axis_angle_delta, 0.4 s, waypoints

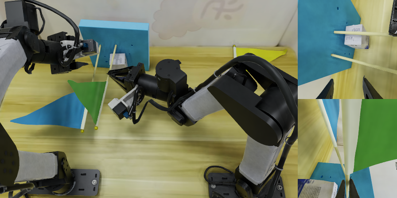R 277 120 133, 36 92 -11, 7 10 99, 5. L 328 210 148, 45 -47 -75, -88 -13 -45, 42. Camera -83 -1 720, 44 3 -90, 3 -100 -2

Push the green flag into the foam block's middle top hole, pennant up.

right position: 0.3 0.0 0.0; rotation: 0.24 -0.50 0.83 0.2; gripper: 0.0
left position: 0.0 0.0 0.0; rotation: -0.34 -0.61 -0.71 0.1; gripper: 4.2
